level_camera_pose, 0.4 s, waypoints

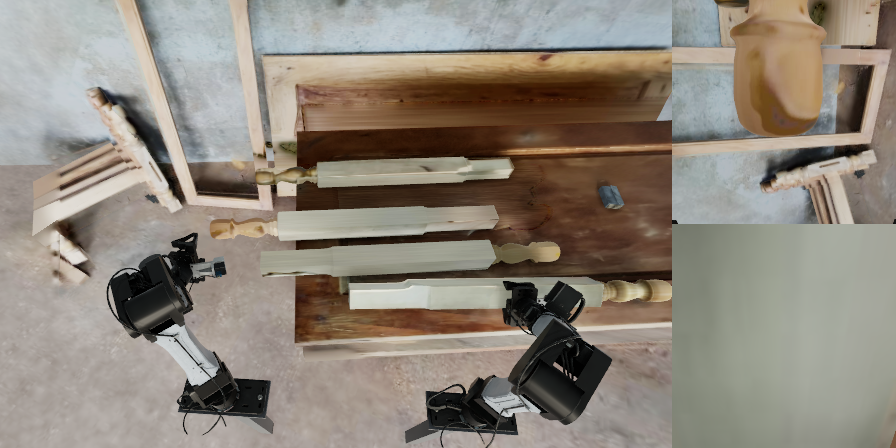R 493 939 408, -4 71 70, 2 70 -71, 66. L -388 929 540, 12 34 93, 1 94 -35, 94. Camera 999, 2 83 56, 100 -2 0
R623735352496571570502570429066 L403732385512534593501594465094

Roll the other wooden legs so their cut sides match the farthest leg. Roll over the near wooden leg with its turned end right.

R623735352495554584502584446030
